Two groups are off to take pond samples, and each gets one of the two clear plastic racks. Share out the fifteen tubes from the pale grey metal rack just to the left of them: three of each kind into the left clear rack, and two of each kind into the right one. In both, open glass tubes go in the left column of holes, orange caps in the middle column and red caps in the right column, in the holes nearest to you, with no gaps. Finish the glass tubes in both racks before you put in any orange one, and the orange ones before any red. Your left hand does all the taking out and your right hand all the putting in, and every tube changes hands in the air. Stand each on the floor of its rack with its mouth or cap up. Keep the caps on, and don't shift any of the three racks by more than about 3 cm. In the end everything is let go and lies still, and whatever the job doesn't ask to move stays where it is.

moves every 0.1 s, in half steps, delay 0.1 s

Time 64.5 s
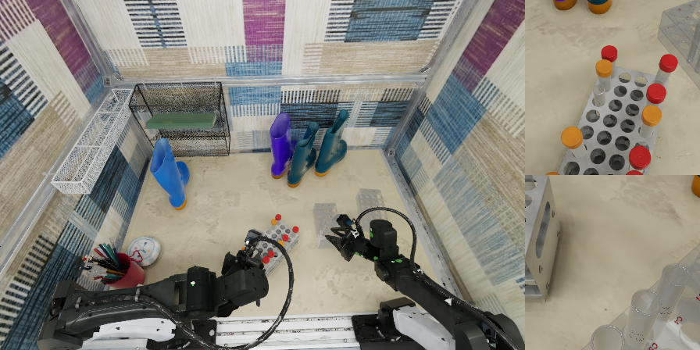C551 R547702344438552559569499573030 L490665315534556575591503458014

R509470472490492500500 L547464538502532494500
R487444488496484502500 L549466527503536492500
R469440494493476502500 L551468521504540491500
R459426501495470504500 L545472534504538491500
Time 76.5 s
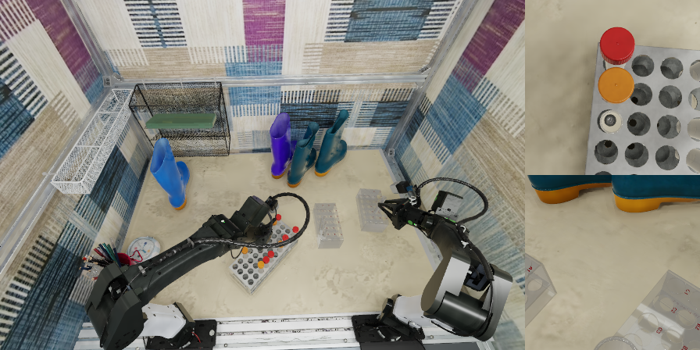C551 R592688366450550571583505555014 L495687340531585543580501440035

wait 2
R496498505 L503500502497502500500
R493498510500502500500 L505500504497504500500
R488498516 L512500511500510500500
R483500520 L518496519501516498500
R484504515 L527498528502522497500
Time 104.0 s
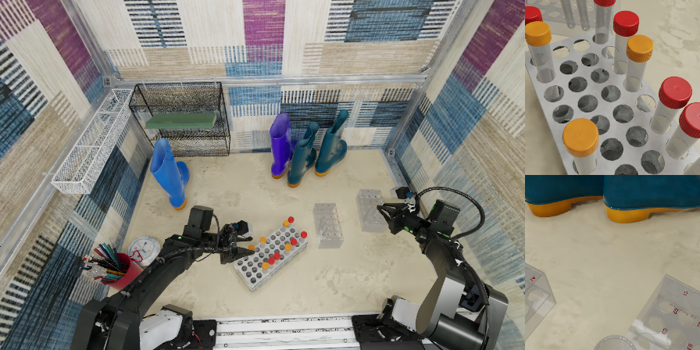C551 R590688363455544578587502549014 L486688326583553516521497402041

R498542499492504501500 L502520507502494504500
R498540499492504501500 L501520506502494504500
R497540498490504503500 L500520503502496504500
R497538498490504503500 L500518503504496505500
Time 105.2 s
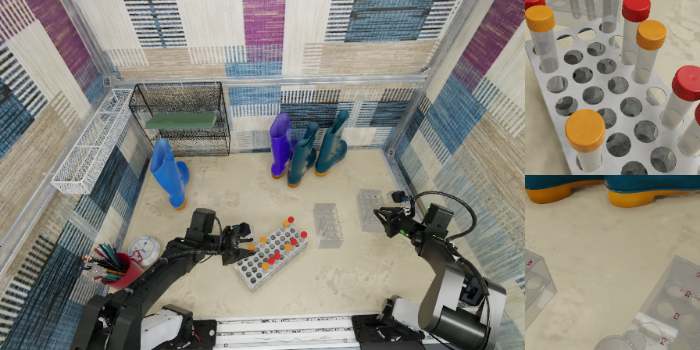C551 R590694363456547577588504548014 L486691327582554519524498403042

hold
hold
hold
hold
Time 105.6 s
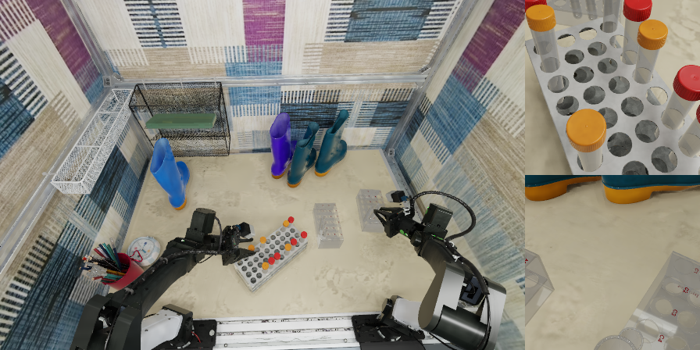C551 R590694363457547577588505547014 L486691327582554519524498403042

R500508500501498498500 L501500498500500500475
R500516503501500496500 L501500498500500500475
R500534503500500493500 L501500498500500500486
R499546504501500488500
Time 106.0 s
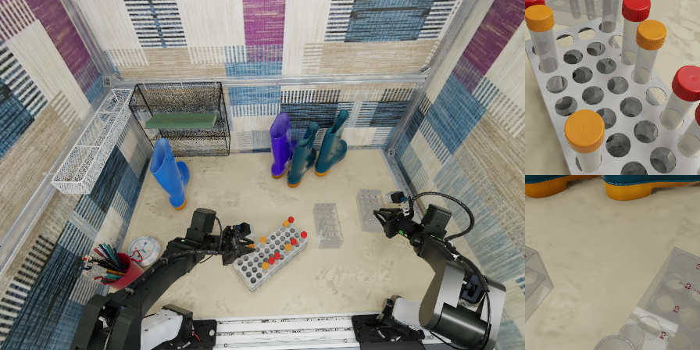C551 R590696363457548577588505546014 L486691327582554519523498403020

R502546504501498488500 L498494499
R502538507504498488500 L498490499
R505522506506498489500 L500482497500500500507
R502512504504498491500 L500474497
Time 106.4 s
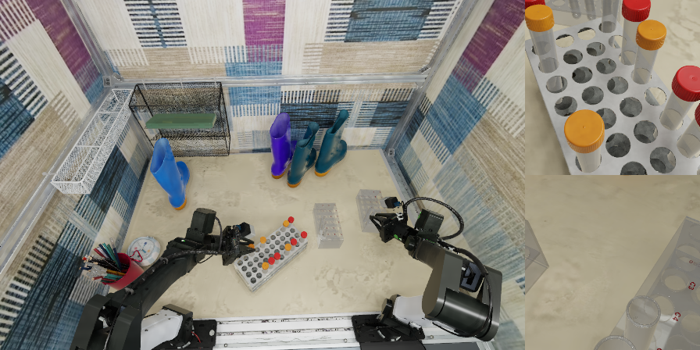C551 R589705362458551575589505546014 L486691327582554519524498403020

R504500505505498494517 L500460497
R502498504505498494517 L502448501
R503498500502498497511 L502438501
R501500496 L500434500
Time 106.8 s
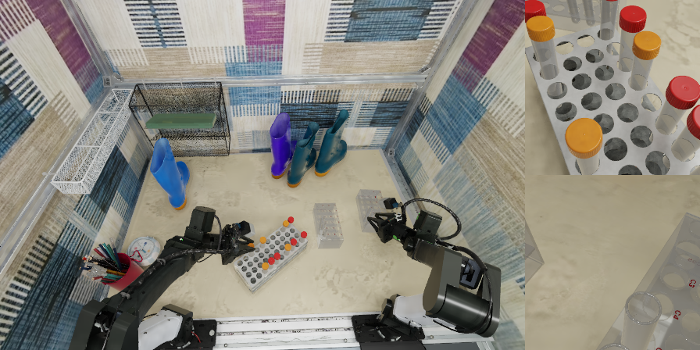C551 R589705363459551576589503546030 L486687326582555518523498403020

R507492478500496497500 L498432499
R512486461 L500430497
R506460452497492500500 L500430497
R497438450498490503500 L501430496
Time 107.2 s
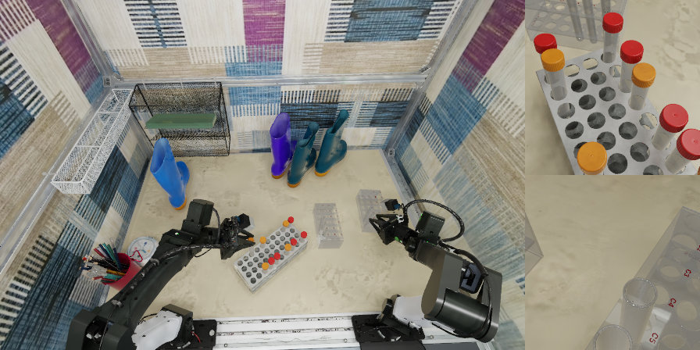C551 R591704360460552576589501546030 L487679327582554519523498403020

R471424465496480505500 L499438494
R453416479498474506500 L498446493
R438418486497470508500 L498452493
R441440485495474506500 L498460493
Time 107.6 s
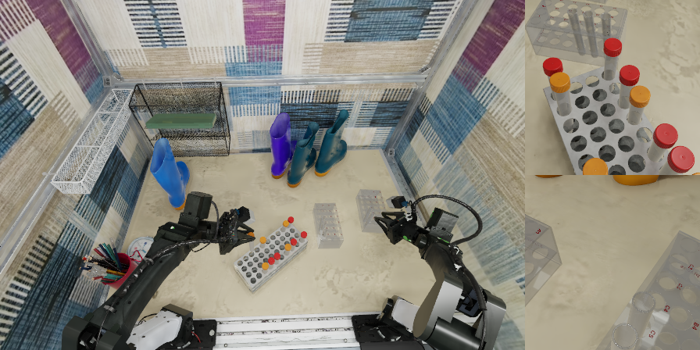C551 R589693357457552574586500550030 L487671327582554518523498403020

R438438486495474506505 L500458497
R438432488498472506505 L500456500
R434420490499470504500 L500450503
R446428492502474504500 L500456503
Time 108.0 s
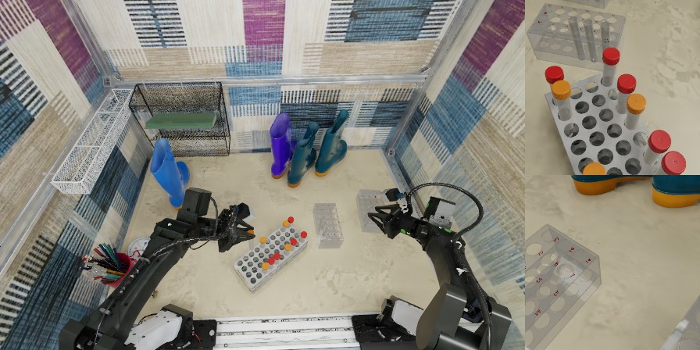C551 R581685357448553566580503560035 L487666327582554518523498403020

R441434488502474504500 L502464504
R434436488501470506500 L502470507
R424426490502466504500 L504468511
R439432494504472505500 L503470510
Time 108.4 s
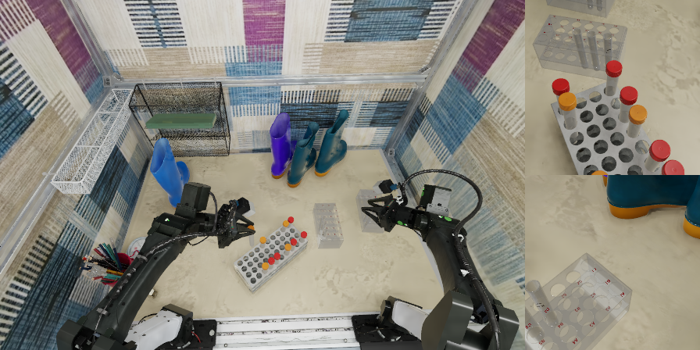C551 R572676357440553559571502570035 L487662328582554519523498403020

R433450492501468506500 L505470514
R423466489499464504500 L507470518
R416470492499462504500 L509470522
R413470492502460504500 L511472528503498500500
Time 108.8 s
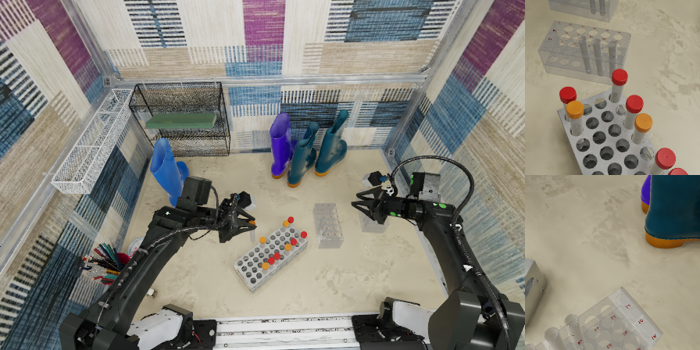C551 R561669357431553549559502581035 L488659331582554518523498403020

R412474494504458505500 L511476531
R418478493502460507500 L510478533
R416482492501460506500 L514480538
R414480490501460506500 L515478544505498496500
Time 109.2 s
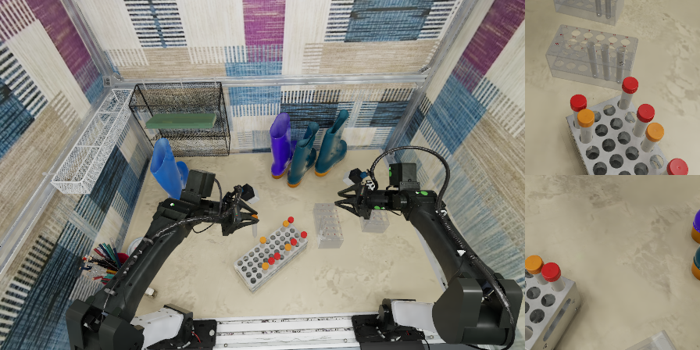C551 R547669357422553534542504591035 L490658335581555518524496403020

R420478492502462507500 L514480541508498496500
R422480491502460507500 L515478544508498496500
R419482491502458507500 L515476546508498496500
R426480489501462506500 L516474545508498496500
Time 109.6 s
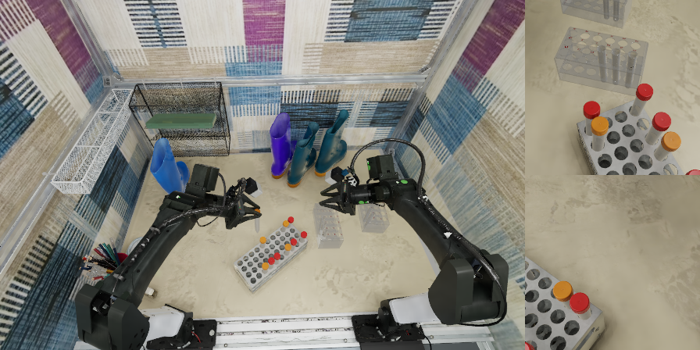C551 R534669357417553519524504597035 L492658340581555518525495403020

R422482486500462507500 L515478544508500496500
R424482485500460507500 L514480541508500496500
R430482487498462509500 L514478538508500496500
R435484486497466508500 L511478531508500496500
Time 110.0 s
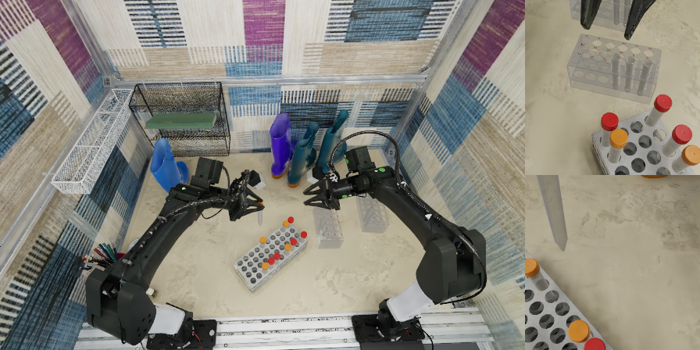C551 R521668357415553503506504600035 L494658346582555519525495403020

R448484483497470508500 L509476524508500496500
R450482483497472508500 L509476522507500498500
R458482483497474508500 L507478520507500498500
R466484485495478506500 L507480518507500498500
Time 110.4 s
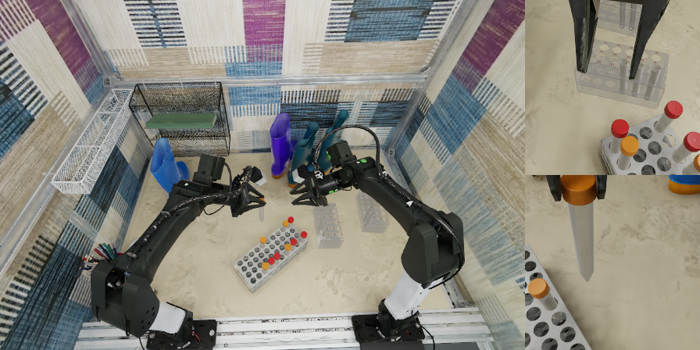C551 R512668357415552491492504600035 L495658349582554519525496403020

R479486484495484506500 L505482514507500498500
R484484485495486506500 L505482514507500498500
R485484486495488506500 L505480514507500498500
R480482490497486508500 L505480514507500498500
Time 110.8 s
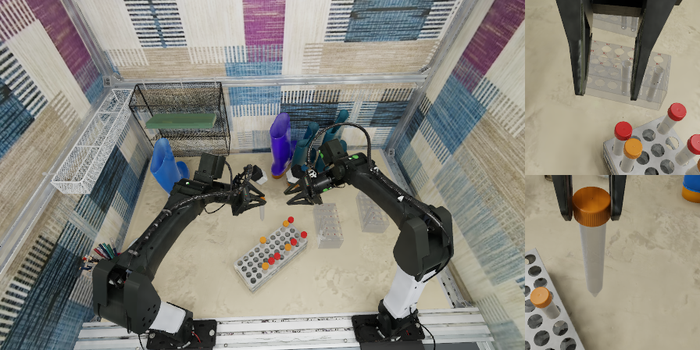C551 R508668357416552486486504599035 L495658350582554519525496403020

R480484490495486506500 L505480514507500498500
R480486490495488506500 L505480514507500498500
R484486488495490506500 L505482514507500498500
R490486487495492506500 L504480511507500498500
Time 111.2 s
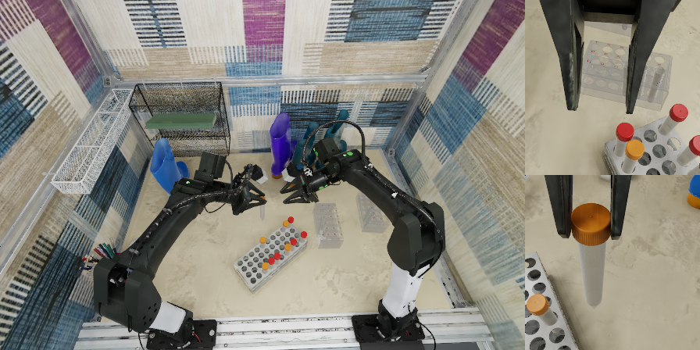C551 R505668357416552483482503598035 L495658350582554519525496403020

R494484488495492506500 L504480511507500498500
R497484490495494506500 L503480510
R497484490495494506500 L503480510507500498500
R497486490495494506500 L504484508
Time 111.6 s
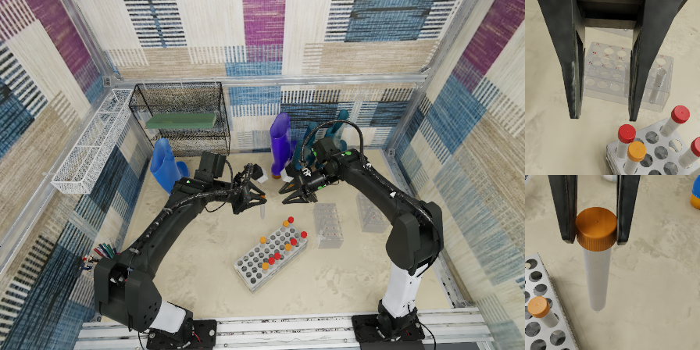C551 R504668357417552482481504598035 L496657351582554520525497403020

R497488490495496506500 L502492504
R498492493496496505500
R501496496
hold
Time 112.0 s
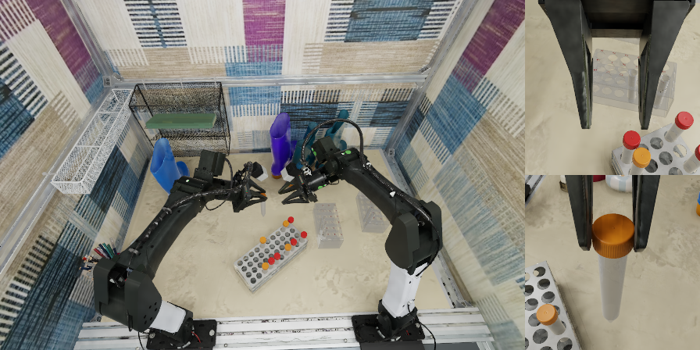C551 R504666356416550479479505598035 L496656352582553521525499403020

hold
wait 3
R496510505503502492500
R492518504504504485500
R466524499506504479500
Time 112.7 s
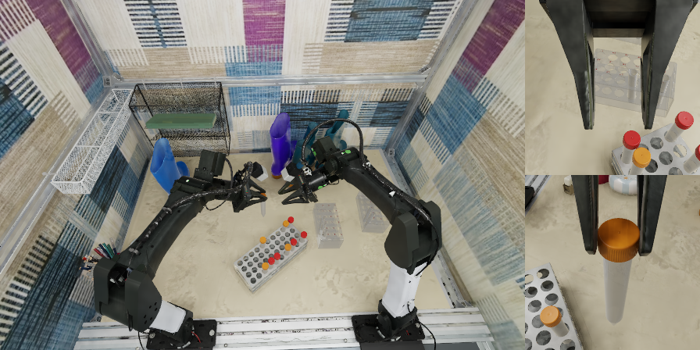C551 R504666355416549478478505597035 L496656352582553521525499403020

R438530493506504472500
R445526496505506476500
R449522501505508484500
R455518506502510487500
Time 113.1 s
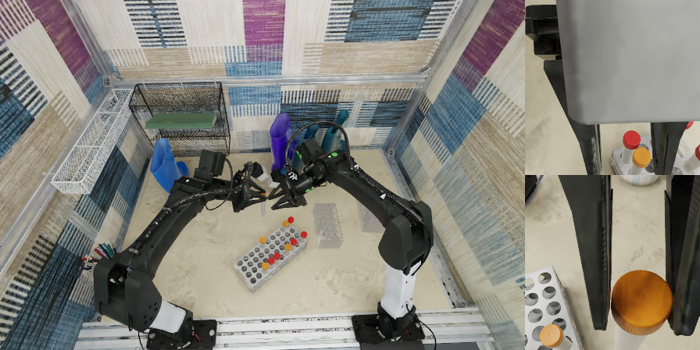C551 R495668351421556476475505597035 L496656352582553521525499403020

R466514509503510490500
R472512507503506492500
R486508509505506494500
R495506514505508494500
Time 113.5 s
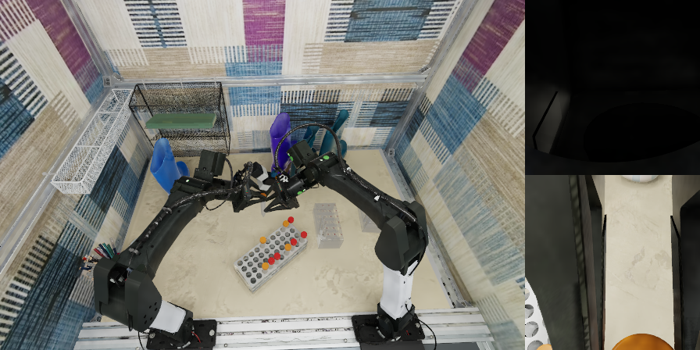C551 R490670350422558477476507597035 L496656352582553521525499403020

R496506515504508495500
R496506512504506495500
R497506510504506495500
R497506510504506495500
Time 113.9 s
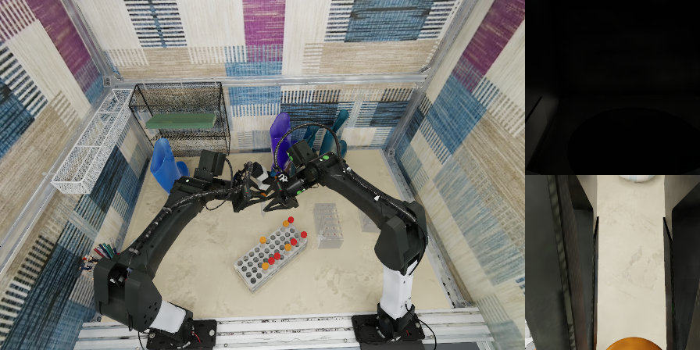C551 R490670351422559478477506597035 L496656352582553521525499403020

R497506508504504495493
R498504506502502497493
R500502503501502498478
R500502503502500501481
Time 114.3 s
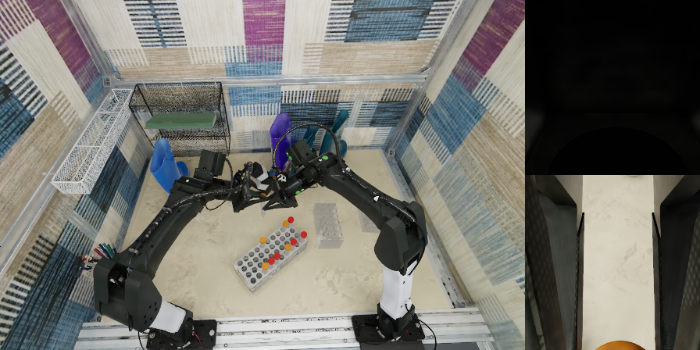C551 R490671352423561480479506598024 L496656352582553521525499403020

R500500500500500500490 L500500500500500500514
R501500498500500500495 L500500500497500500514
R506500499500500500495 L489494494497500500509
R508500499500498500495 L477488490
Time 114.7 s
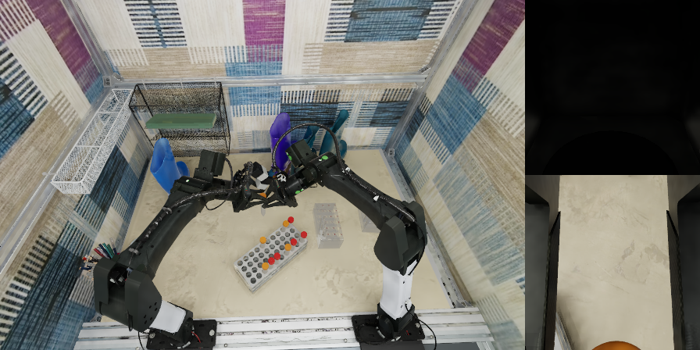C551 R490671352423561481479505598015 L496655352582553521525499403033

R527498501500500500505 L468490483
R544496501 L460490477
R570486498499502502500 L463496467
R591474496499506502500 L468500456502504497500
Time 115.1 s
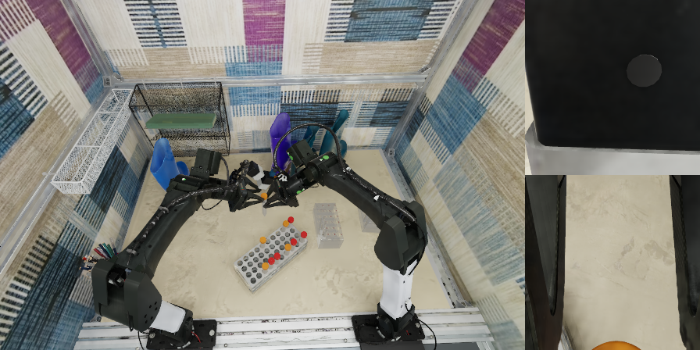C551 R492672353424562481480506598015 L492655352581554522527498404033

R591460489 L475508451502506497500
R590452483502502507500 L477528445
R589460479501502508500 L477538445498504499500
R588472476500502507500 L478544443
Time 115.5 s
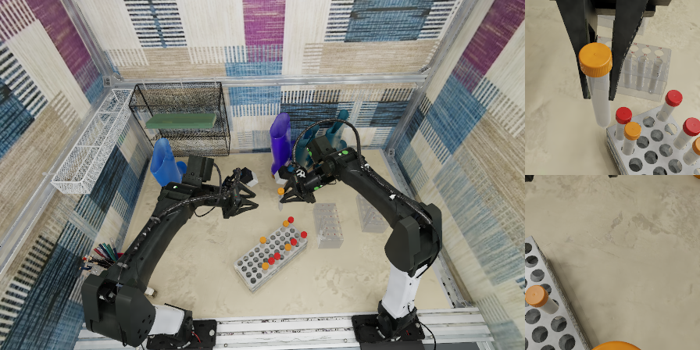C551 R506669356423563487486504599015 L489657346581554522527499404033

R590478478498502506500 L478540446
R590478478500502507500 L480536450
R587480475498502509500 L482536451504502498500
R588480474498502509500 L484538458504502498509
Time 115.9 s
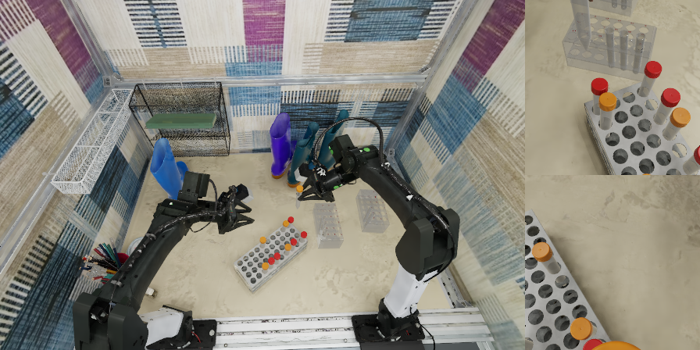C551 R520669358423563491492504600015 L485664338581555521527498404033

R588478474498502509500 L485540464504502498509
R582478474498502509500 L486542469
R582488474498502509500 L488542476
R579496475501502508500 L491540478
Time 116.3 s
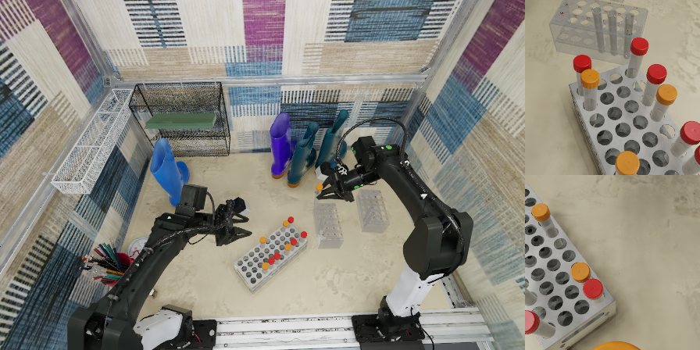C551 R535669359423563495497504600015 L484670333581555521527498404042

R578502476501502508500 L493540482
R570520478500502510500 L495540486
R559530479500502510500 L494536491
R546538479500502510500 L495532494
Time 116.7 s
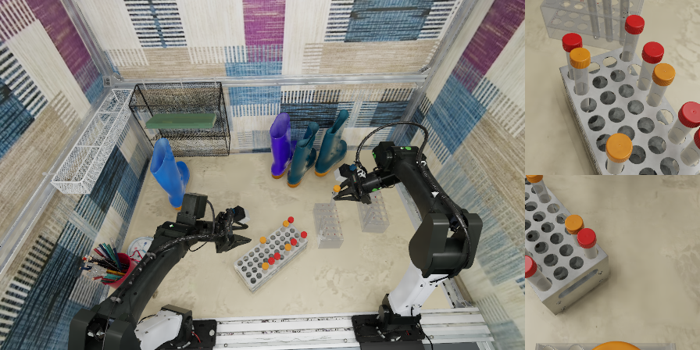C551 R549672360423564500502502600015 L483677331580555521527498404042

R529526485500500510500 L496524495
R516522489501500508500 L498522493
R507522490500500510500 L499520492
R503526490497500510500 L497522490
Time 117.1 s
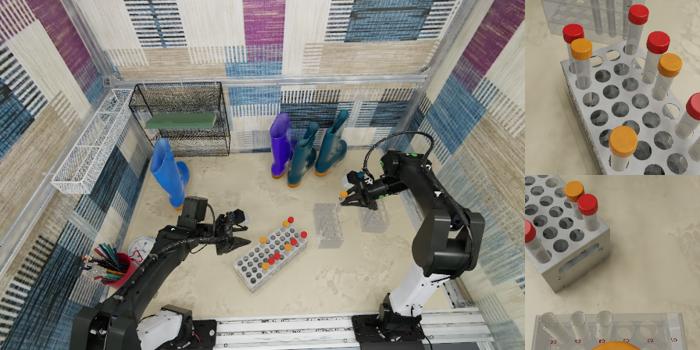C551 R554678359423563501503502600015 L483680331581555523527500404042

R504522491497502510500 L498520489
R502518494498502509500 L497518490
R500514493497502510500 L498518489
R500512490496500509500 L497520488496502499500
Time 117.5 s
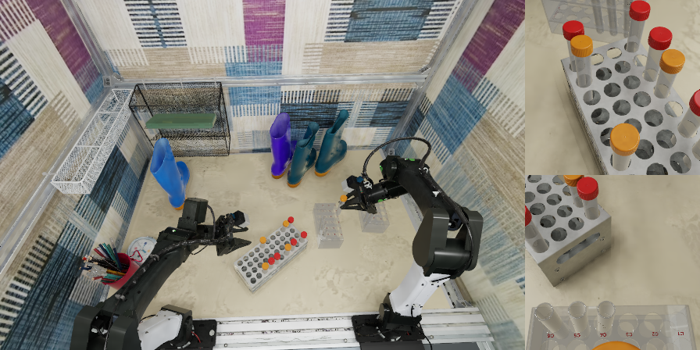C551 R555683359423563501503502600015 L483681331581554523527501404042

R498512489494500511500 L497522488494502498500
R498514486493502510500 L497522488494502498500
R498508486493502510500 L497522488494502498500
R498502489494502511500 L497518488494502498500
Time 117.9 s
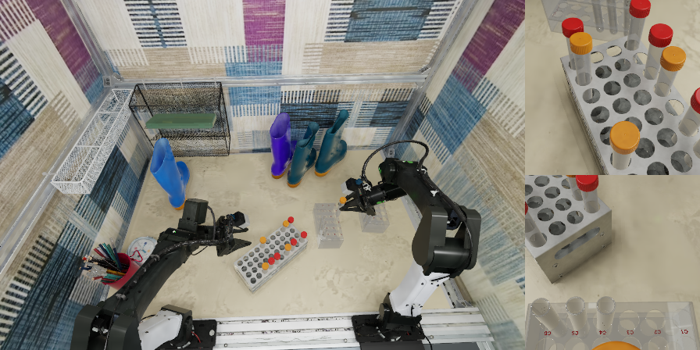C551 R555686359423563501503502600015 L483682331581554523527501404042

R498496489496502509500 L497514488
R498496489496502509500 L497514488
R498496489493502510500 L497514488
R497494488493502510500 L497512490
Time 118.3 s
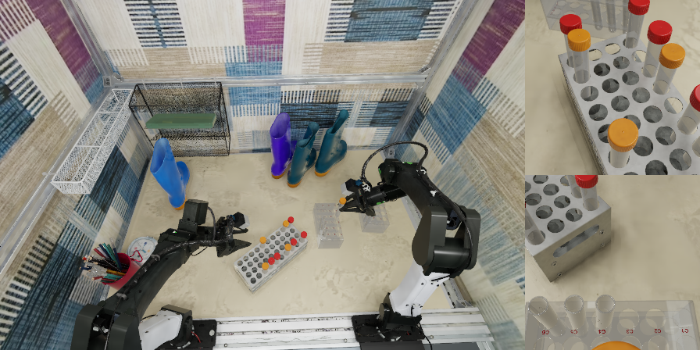C551 R555686359423563501503502600015 L482683331581554522527500404042

R497494488494502508500 L499506494
R497496488495500506500 L501502496
R497496490496500505500
R499494494
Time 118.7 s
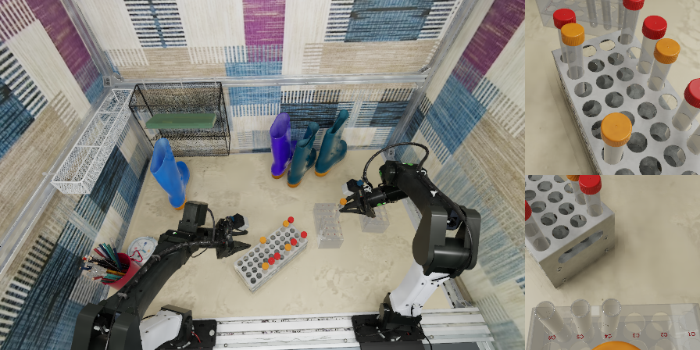C551 R555686358420561500503504600015 L482684330581554521526498404042

R500496497
hold
hold
hold
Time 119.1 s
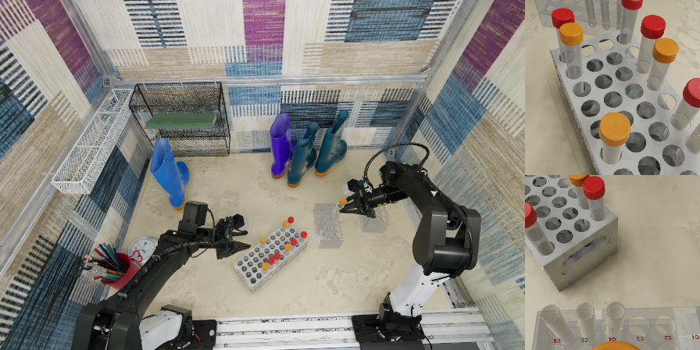C551 R554686357420560500503505600015 L482684330581554521526498404042

hold
R493500502 L503500502
R485500504 L506500505
R474500501 L518500509
R466500499 L529500515502498501500
R468498499 L541502519
R480494503 L545506524504494501500
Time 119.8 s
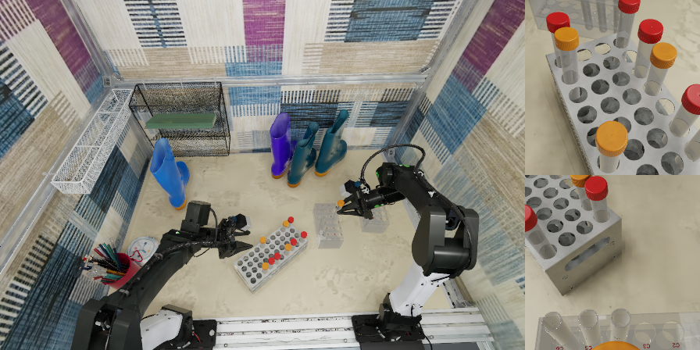C551 R552687356420560498503507600015 L485685330582554519525498403042

R491494508507502498500 L543512525504492501500
R494498508506502499500 L539516527502492501500
R494498505 L526510525503492502500
R492502504 L522510524504492501500
